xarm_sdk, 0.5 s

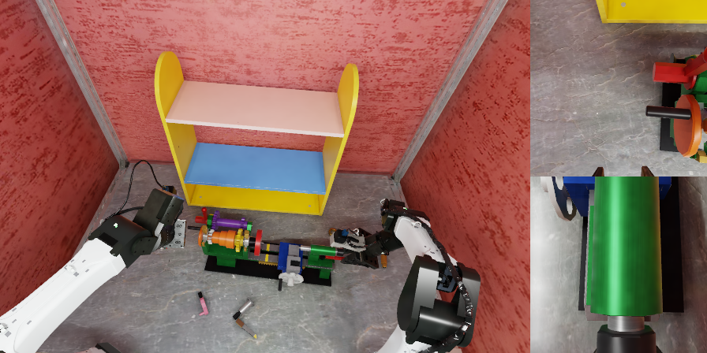R 316 -277 109, 4 57 -82, 100 -5 2, 28. L 312 209 221, 58 6 -81, 3 -100 -4, 22. Camera -60 -33 882, 66 0 -75, 4 -100 3
right.set_servo_cartesian([316.5, -277.4, 108.7, 179.0, -34.6, 87.6])
right.set_gripper_position(258)
left.set_servo_cartesian([312.2, 209.4, 221.5, -176.9, -35.4, 0.2])
left.set_gripper_position(204)

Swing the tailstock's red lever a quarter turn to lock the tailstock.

right.set_servo_cartesian([314.8, -277.2, 101.3, 179.9, -34.9, 86.2])
right.set_gripper_position(249)
left.set_servo_cartesian([312.0, 209.2, 221.7, -177.0, -35.4, 0.1])
